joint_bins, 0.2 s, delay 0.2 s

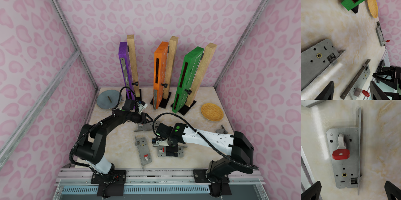R joints 60 90 65 -61 4 -27, 153 -63 94, 9 3 -100, 99 -6 9, 94. L joints -19 93 59 -23 48 -15, 310 64 135, 9 -81 -58, -35 -57 74, 50. Camera -111 59 883, 63 0 -78, -1 -100 0

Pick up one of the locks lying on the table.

128 128 128 128 127 128 255 128 128 128 129 128 128 135
